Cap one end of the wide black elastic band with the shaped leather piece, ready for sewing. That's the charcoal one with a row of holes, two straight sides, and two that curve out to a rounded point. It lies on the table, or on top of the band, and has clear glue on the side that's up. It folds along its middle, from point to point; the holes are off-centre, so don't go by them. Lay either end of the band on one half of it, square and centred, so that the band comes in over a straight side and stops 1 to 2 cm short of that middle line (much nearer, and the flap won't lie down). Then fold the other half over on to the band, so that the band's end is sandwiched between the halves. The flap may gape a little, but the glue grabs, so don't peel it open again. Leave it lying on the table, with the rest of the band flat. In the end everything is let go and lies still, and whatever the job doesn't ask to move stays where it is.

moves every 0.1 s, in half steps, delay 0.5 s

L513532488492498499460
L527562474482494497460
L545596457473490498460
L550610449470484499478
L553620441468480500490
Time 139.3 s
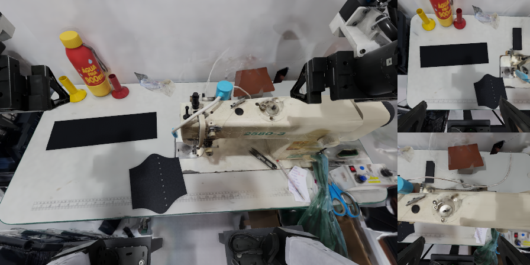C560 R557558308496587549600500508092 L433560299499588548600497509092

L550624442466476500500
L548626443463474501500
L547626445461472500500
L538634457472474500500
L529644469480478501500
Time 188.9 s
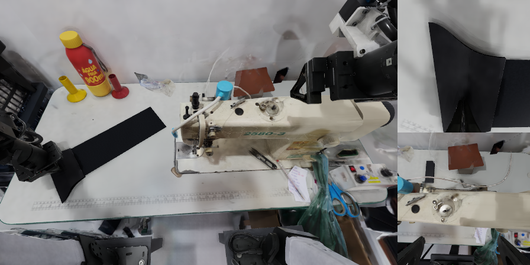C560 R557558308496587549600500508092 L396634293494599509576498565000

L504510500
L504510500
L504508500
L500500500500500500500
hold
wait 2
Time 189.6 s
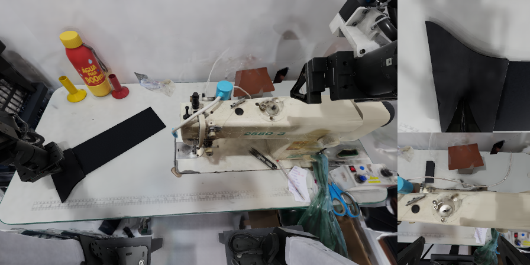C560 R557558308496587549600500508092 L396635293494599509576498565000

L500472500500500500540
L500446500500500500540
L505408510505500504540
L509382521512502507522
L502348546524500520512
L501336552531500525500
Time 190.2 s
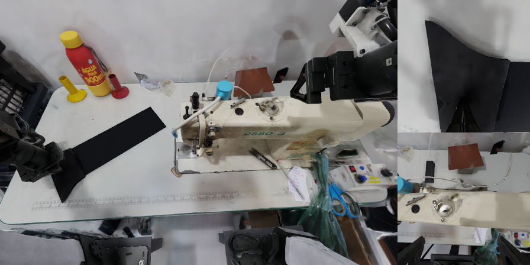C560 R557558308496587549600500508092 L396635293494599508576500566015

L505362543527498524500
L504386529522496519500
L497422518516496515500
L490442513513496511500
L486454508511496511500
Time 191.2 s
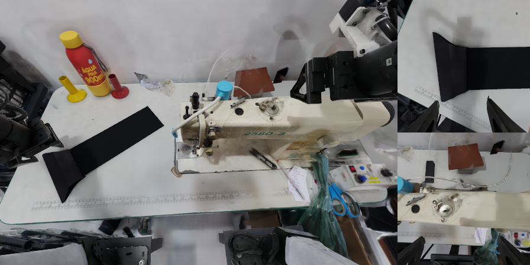C560 R557558308496587549600500508092 L404610297491599513577498564060

L496490500
hold
hold
hold
L526506521500500500471
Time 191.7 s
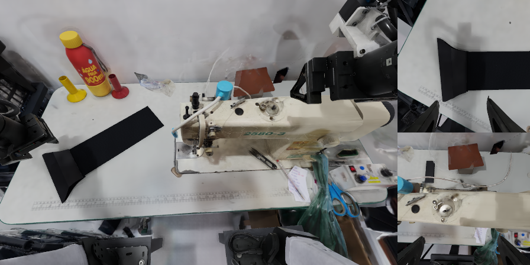C560 R557558308496587549600500508092 L402604298487597518576498565060

L552514544498500499471
L583524573498500499486
L598534590
L605544599496492499500
L606548597494488498500
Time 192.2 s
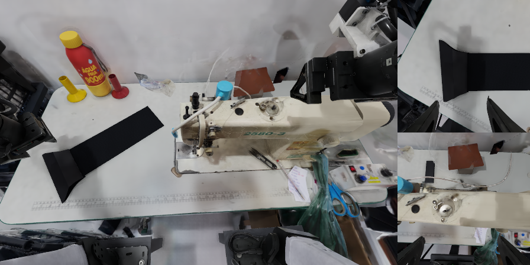C560 R557558308496587549600500508092 L403604298486597518576499565045

L605546599496486499500
L605546599498486499500
L605548599498486499500
L605550599498486499500
L605562594496488500500
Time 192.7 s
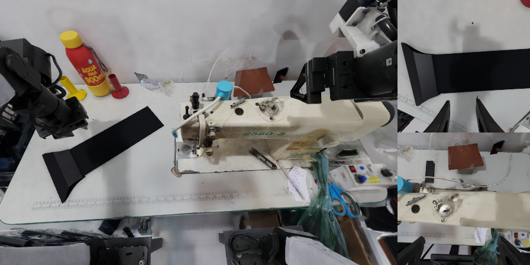C560 R557558308496587549600500508092 L425608316487598518580500560031

L603574589492490499500
L581576568492490499500
L561574552492492499500
L531552525493492502500
L513538511495494502500
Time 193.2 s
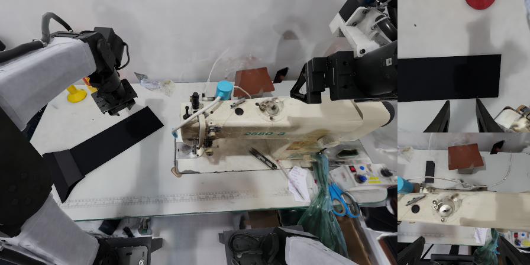C560 R557558308496587549600500508092 L449614338487597519578498562031

L503528499495496502500
L499528497495498502500
L499528497493500502500
L499528497493500502500
L501526498493500502500
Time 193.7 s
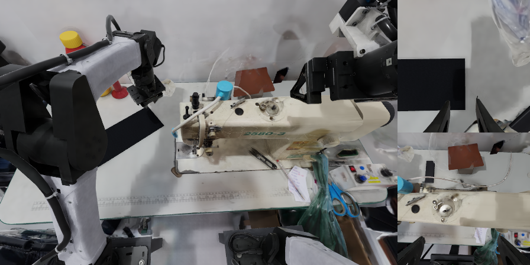C560 R557558308496587549600500508092 L461622349488598517576498565031

L499518497
L501508498
hold
hold
hold
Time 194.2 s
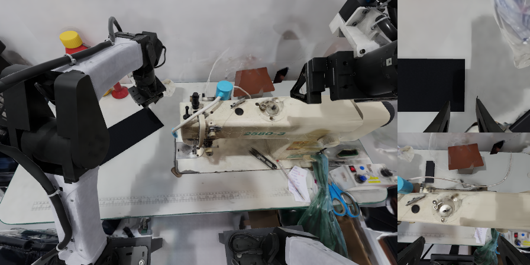C560 R557558308496587549600500508092 L461625349487598515575500566031

L506518496500502500500
L513536494
L513550488
L507560477493502502500
L500554478493502502500
L496546481493500502500
L496536481493500502500
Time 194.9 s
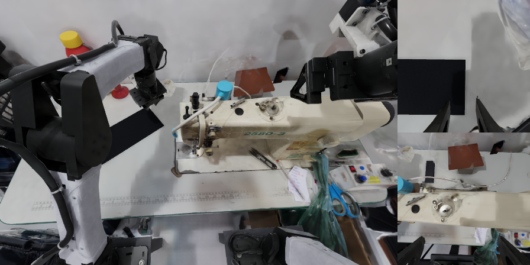C560 R557558308496587549600500508092 L462626350488598517576498565031

L498530484493500502500
L496526483493500502500
L498524484
L498520484
L498520484
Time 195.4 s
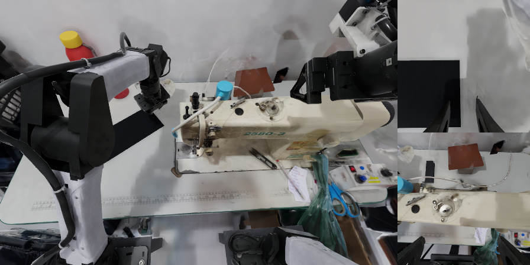C560 R557558308496587549600500508092 L463632349488598517576498565031

L497520486
L498516489
L498510493
L500504496
hold
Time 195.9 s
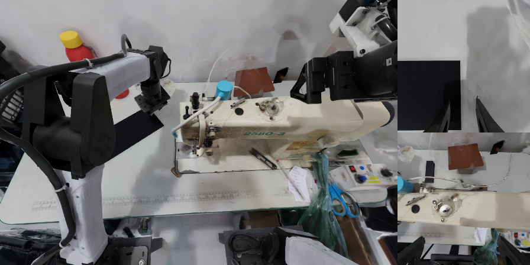C560 R557558308496587549600500508092 L463634349487598516576499565031

hold
hold
L500500500502500501470
L500500500502500501470
L500498500500500500491
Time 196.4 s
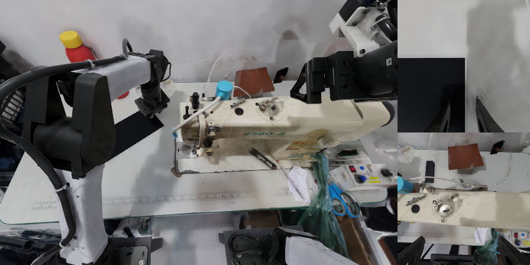C560 R557558308496587549600500508092 L462636347487598514576501565031

L501496498501500498492
L500496500501500498492
hold
hold
hold
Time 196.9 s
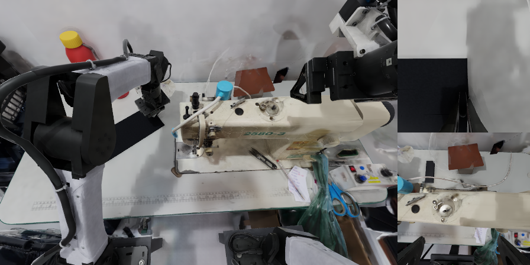C560 R557558308496587549600500508092 L462636347487598514576501565009

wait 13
L502496501
L503496503
L505494504
L504494506
L505494508
L508494512
L509492514
L511492515
L512494518
L514496520
L512496520
L512498520
L512500518
L512500518
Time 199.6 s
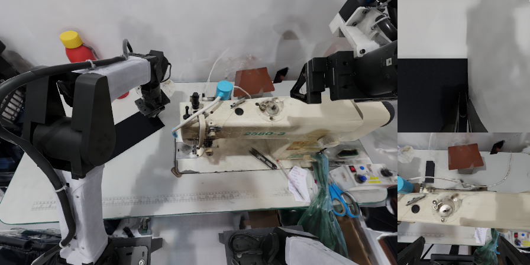C560 R557558308496587549600500508092 L463636347488598513576501565009

L511500517
L508506512
L502512505
L499512502
L497506501
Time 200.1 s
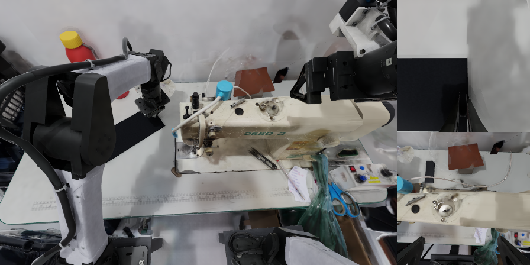C560 R557558308496587549600500508092 L463634347488598514576500565009

hold
hold
hold
L497498501501500503540
L497498501499500502540
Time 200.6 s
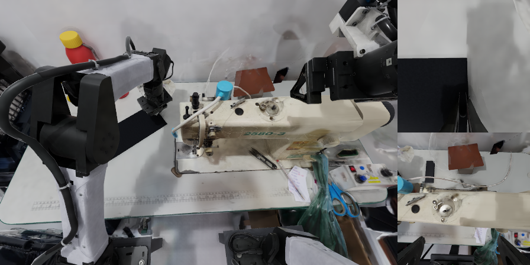C560 R557558308496587549600500508092 L465635349488598514576500565009

L497498501499500502540
L499500502500500500523
L499504497499500502515
L499504497
L499504497
L499504497
hold
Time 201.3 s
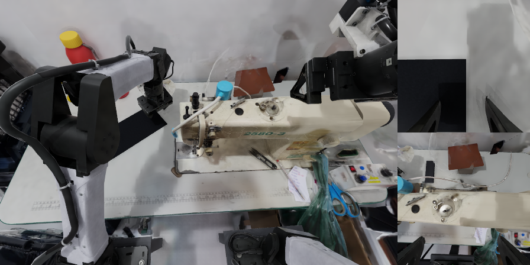C560 R557558308496587549600500508092 L465635349487598515576500565066

L499468497
L501436498
L485396490
L470368482511500498500
L446354457513500499500
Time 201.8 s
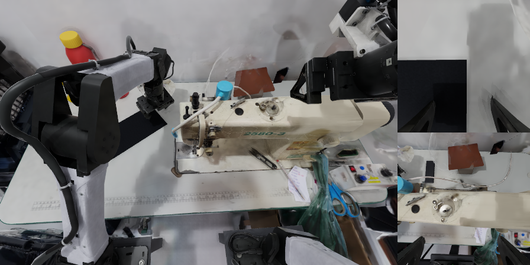C560 R557558308496587549600500508092 L464635349487598515576501565070

L428344448520502499500
L407358430517502500500
L403378417509502504500
L407390412505504504500
L411392414507506505500
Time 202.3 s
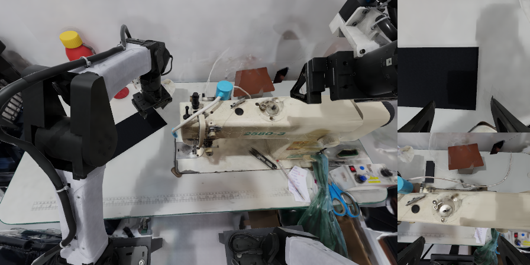C560 R557558308496587549600500508092 L463622344486598510576505564070

L411392414507506503500
L412392412507506503500
L428408427507506503500
L446420447510508502500
L470444473511508500500
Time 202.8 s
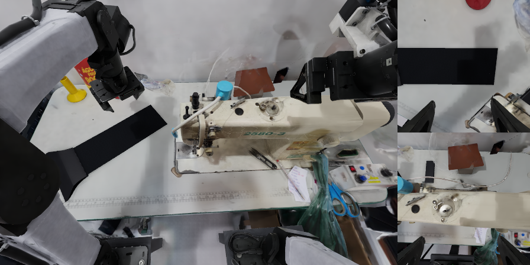C560 R557558308496587549600500508092 L445597329485598515575501566070

L484460485511506500500
L495472492510504497500
L497474492510504497500
L497474492510502497500
L497474492510502497500
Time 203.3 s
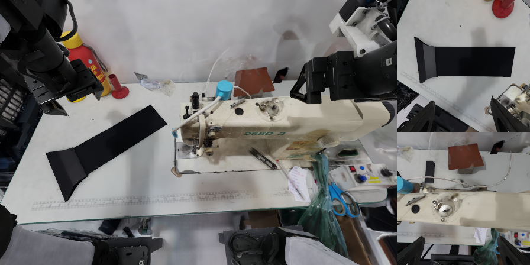C560 R557558308496587549600500508092 L432583316482597516576503565070

L497478492508500497500
L500486496
L501494498
hold
hold
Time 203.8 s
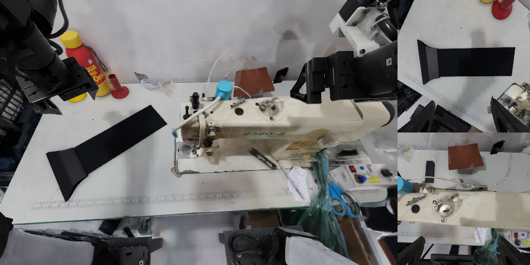C560 R557558308496587549600500508092 L431581315483597518577502564070

hold
hold
hold
hold
hold
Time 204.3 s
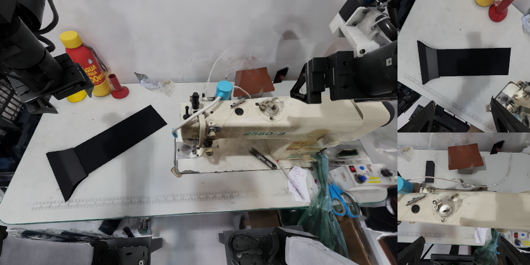C560 R557558308496587549600500508092 L431579315484597520577500564070

hold
hold
hold
hold
hold
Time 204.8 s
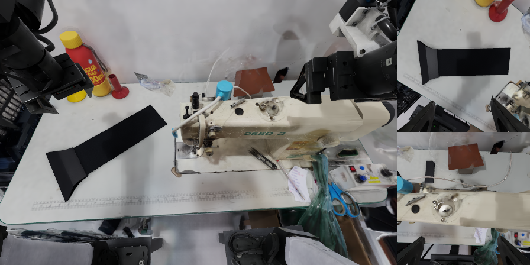C560 R557558308496587549600500508092 L431579314484597520577500564070

hold
hold
hold
hold
hold
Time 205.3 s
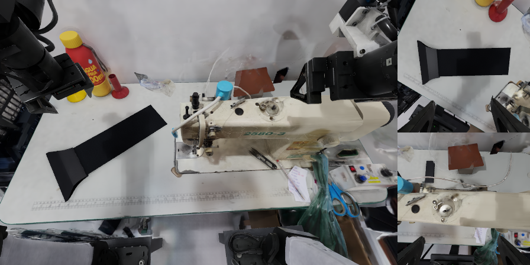C560 R557558308496587549600500508092 L431579314484597520577500564070

done
